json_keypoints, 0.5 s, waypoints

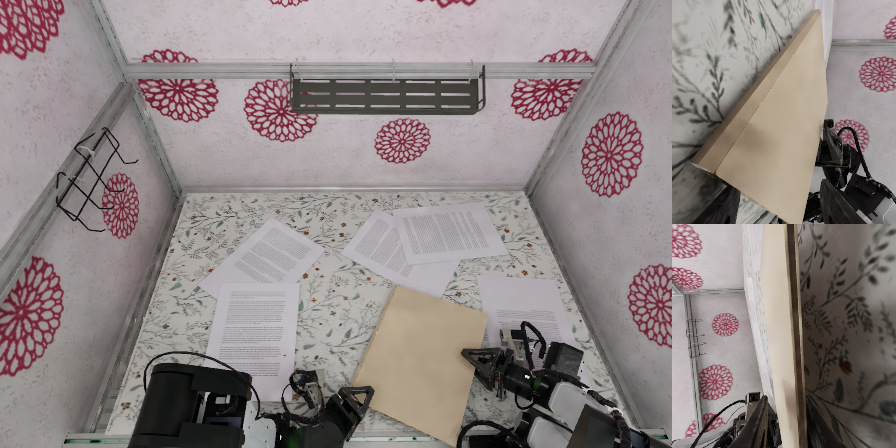R 182 -228 49, 57 75 -33, -22 -24 -94, 26. L 96 7 44, 60 -71 -37, 25 -28 93, 58. Camera -131 70 883, 64 -1 -77, -1 -100 0
{"right": {"points": [112.8, -318.2, 88.5, 186.6, -222.4, 70.7, 176.4, -233.7, 27.2]}, "left": {"points": [23.7, 92.2, 88.7, 105.4, -3.6, 80.0, 86.0, 18.1, 7.8]}}

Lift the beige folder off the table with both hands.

{"right": {"points": [119.8, -323.8, 105.1, 193.5, -232.1, 79.5, 190.8, -237.4, 60.4]}, "left": {"points": [8.4, 133.4, 106.3, 81.0, 30.6, 95.7, 63.5, 55.8, 23.3]}}
